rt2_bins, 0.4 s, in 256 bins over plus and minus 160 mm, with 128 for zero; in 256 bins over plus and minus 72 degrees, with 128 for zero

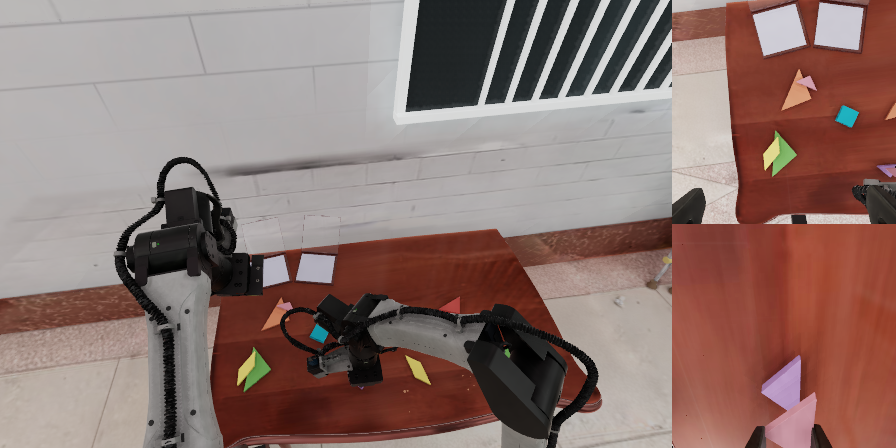R 207 35 49, 1 0 -100, 99 10 1, 25. L 277 277 308, 46 1 -89, 2 -100 0, 94. Camera -93 75 824, 70 1 -71, -1 -100 -2

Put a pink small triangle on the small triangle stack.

0 127 129 117 128 128 128 197 128 128 128 128 128 128 0
